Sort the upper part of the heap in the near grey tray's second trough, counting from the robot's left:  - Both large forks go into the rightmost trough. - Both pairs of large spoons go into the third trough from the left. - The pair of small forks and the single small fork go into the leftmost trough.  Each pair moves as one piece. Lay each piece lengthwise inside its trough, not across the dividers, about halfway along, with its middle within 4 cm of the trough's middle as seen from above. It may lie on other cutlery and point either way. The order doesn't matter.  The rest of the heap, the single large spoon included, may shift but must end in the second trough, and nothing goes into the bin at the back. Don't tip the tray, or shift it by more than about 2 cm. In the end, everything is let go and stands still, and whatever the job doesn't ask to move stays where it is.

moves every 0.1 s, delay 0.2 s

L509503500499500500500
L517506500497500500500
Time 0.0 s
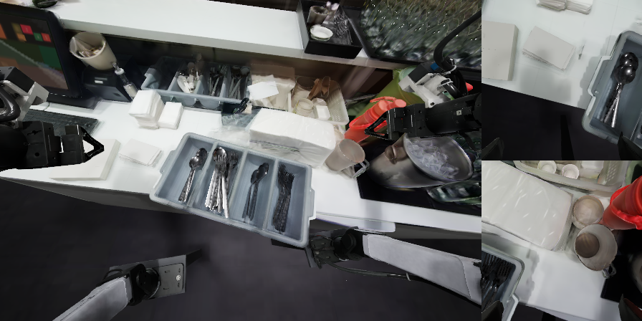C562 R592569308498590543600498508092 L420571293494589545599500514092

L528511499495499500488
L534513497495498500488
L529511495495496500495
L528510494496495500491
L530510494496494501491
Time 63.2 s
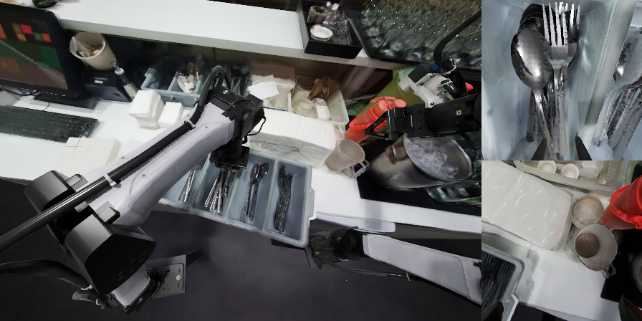C562 R592569308498590543600498508092 L499614303497600499599502483020

L502511500497500501500
L502511501497500501500
L502511501497500501500
L502511501497500502500
L502511501497500502500
L502510501
L502509501
L502508501
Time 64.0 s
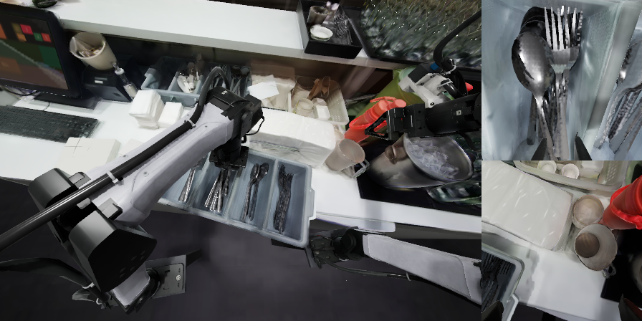C562 R592569308498590543600498508092 L498615303498600499599502483020

L502508500
L502508500
L502508500
L502508500
L502508500
L502507501
L502504501
L502500501
L502498502
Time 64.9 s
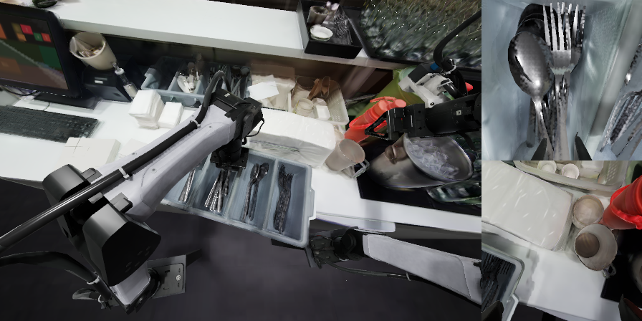C562 R592569308498590543600498508092 L498617303496600497598503483020

L502498501
L502498502
L502498502
L502498502
L502498502
L502498502
L502498502
L502499501
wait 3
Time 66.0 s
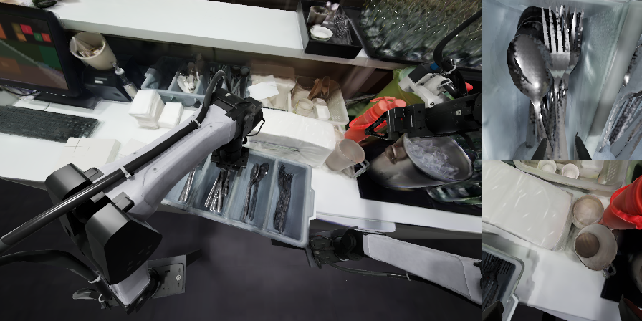C562 R592569308498590543600498508092 L499617304496600497598503483020

L500506501
L500512501
L499513500
L497517498
L496517497
L496517497
L496515496
L496515497
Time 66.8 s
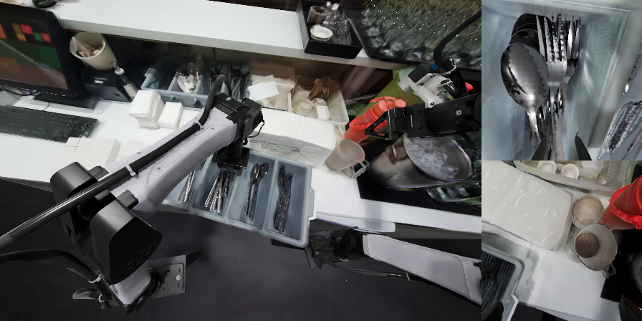C562 R592569308498590543600498508092 L499620305497600499599502483020

L496516497
L496514496
L495512496
L496509496
L496508497
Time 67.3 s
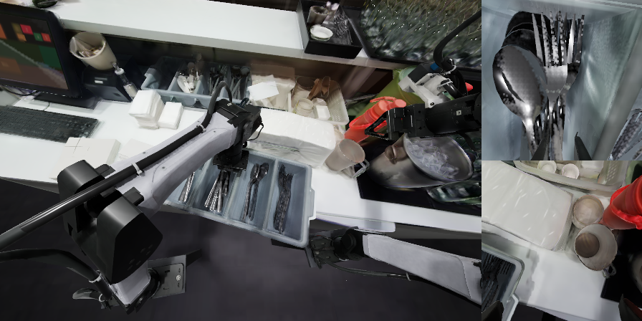C562 R592569308498590543600498508092 L499623305497600499599502483020

L496507497
L496507497
L496507497
L496507497
L496507497
L497506497
L498504499
L499502500
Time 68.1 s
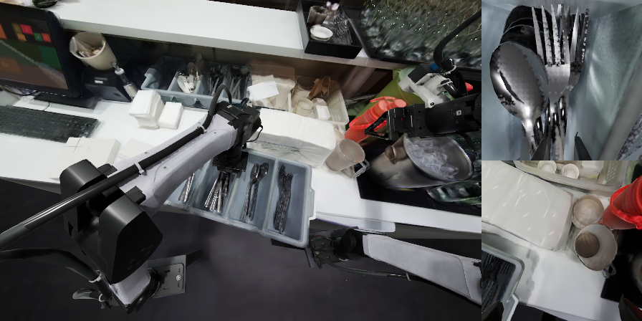C562 R592569308498590543600498508092 L499624304496600497599503483020

L499501500
hold
L499501500500500500481
L499501500500500500481
L499501500500500500492
L499501500500500500492
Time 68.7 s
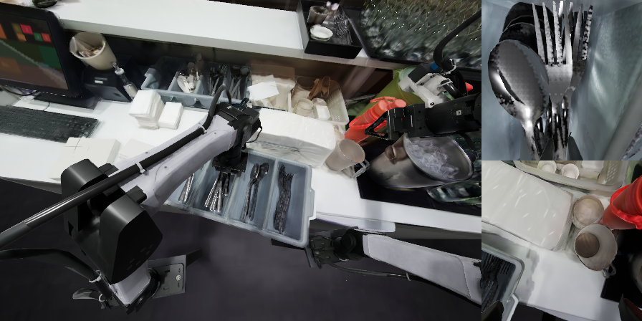C562 R592569308498590543600498508092 L499625304496600497599503483009

L499501500500500500492
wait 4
L500495500501500499492
L501490500503500498492
L502482500505500497492
L503475499506500496492
L502463498507501497492
L501452497507503498492
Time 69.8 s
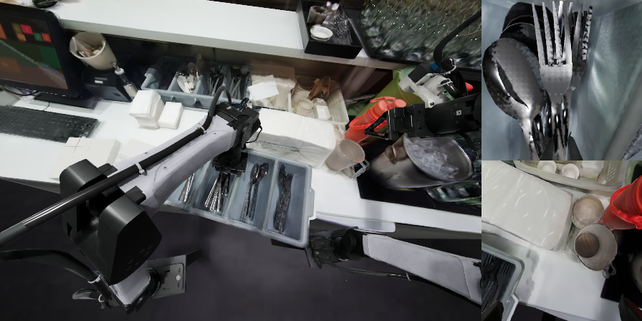C562 R592569308498590543600498508092 L499625304497600497599503483009

L487453498508504498492
L474458503510504497492
L470466502509504498492
L461477501508504499492
L459486500507505500492
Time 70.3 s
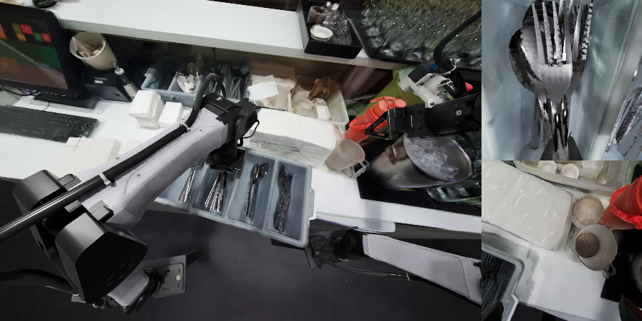C562 R592569308498590543600498508092 L494616302499600500598501481009

L459487499506505500492
L459488501507505500492
L460490501507505499492
L462492500506505500492
L472503500506505500492
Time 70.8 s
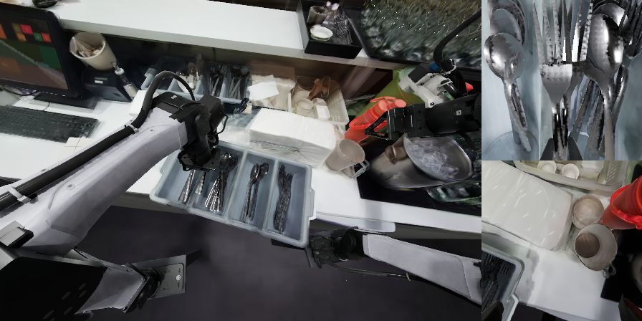C562 R592569308498590543600498508092 L478616302500600503598501480009

L483511500506505500492
L489514498504504500492
L493504498503503500492
L496500502504502500492
L499499506505502499492
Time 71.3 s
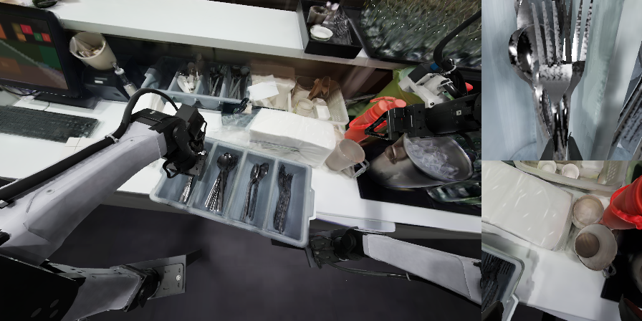C562 R592569308498590543600498508092 L468624302499600505597502477009

L500501506504501499492
L500502504503501499492
L500502504
L500500502
L500501502
